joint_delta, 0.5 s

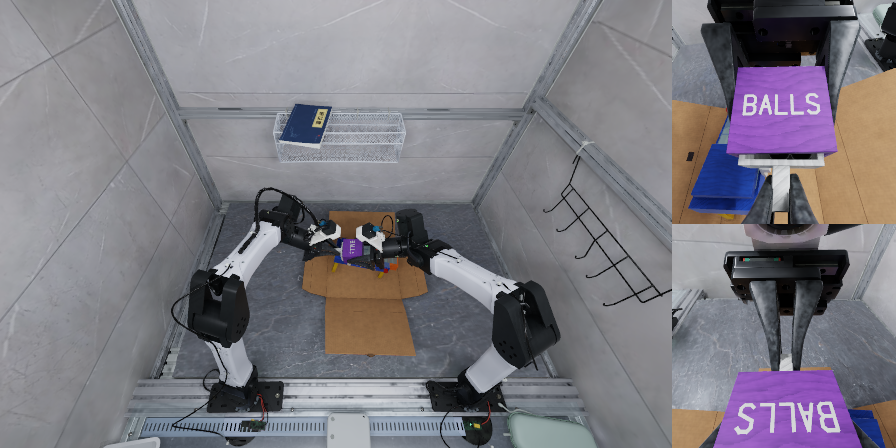R joints 27 96 69 -6 -53 -33, 334 11 222, 10 94 -33, 99 -8 8, 58. L joints -17 103 89 -55 58 71, 339 58 217, -5 -87 -48, -99 10 -8, 10. Camera -114 64 889, 64 -1 -77, 0 -100 1

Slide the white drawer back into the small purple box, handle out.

R500499499501496501489 L473513510531512470490
